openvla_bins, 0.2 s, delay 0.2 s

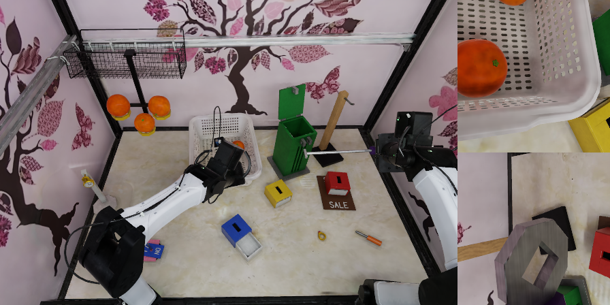R 444 -7 768, 23 -9 97, 5 100 8, 24. L 14 69 850, 26 0 97, 94 -21 -25, 45. Camera 873, -1 -65 -76

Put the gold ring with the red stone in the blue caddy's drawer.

128 128 128 128 128 128 0 148 137 126 125 128 133 125
